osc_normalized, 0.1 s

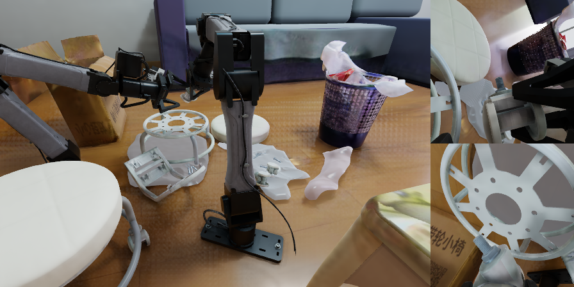R 328 -6 253, 14 51 -85, -71 -54 -44, 40. L 303 26 249, 73 -62 -28, -12 -52 84, 86. Camera -361 -340 488, 81 29 -50, 34 -94 0

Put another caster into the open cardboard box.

[-0.012, 0.014, 0.000, 0.000, 0.000, 0.008, 0.47, 0.000, 0.000, 0.000, 0.000, 0.000, 0.000, -0.88]
